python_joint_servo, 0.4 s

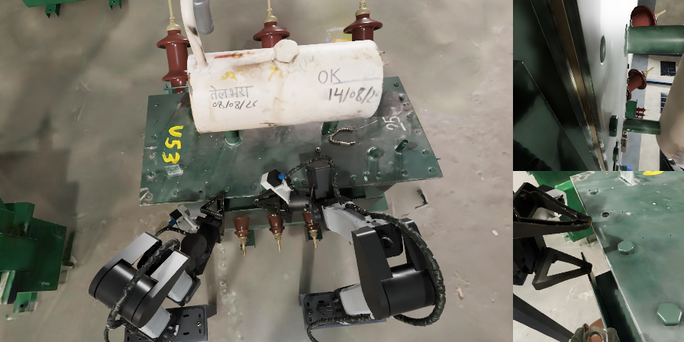R joints 8 95 34 10 -62 -31, 287 -42 32, 18 91 -37, 92 -28 -26, 15. L joints -34 107 5 85 -11 -93, 294 69 7, 89 -37 -28, 26 -11 96, 75. Camera 58 -22 803, 38 -2 -92, -10 -100 -1
right.servo_j([0.136, 1.660, 0.588, 0.180, -1.076, -0.541])
right.gripper.move(0.015)
left.servo_j([-0.600, 1.860, 0.087, 1.482, -0.190, -1.627])
left.gripper.move(0.075)

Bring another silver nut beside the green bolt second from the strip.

right.servo_j([0.267, 1.783, 0.558, 0.484, -1.080, -0.374])
right.gripper.move(0.010)
left.servo_j([-0.601, 1.860, 0.085, 1.485, -0.191, -1.627])
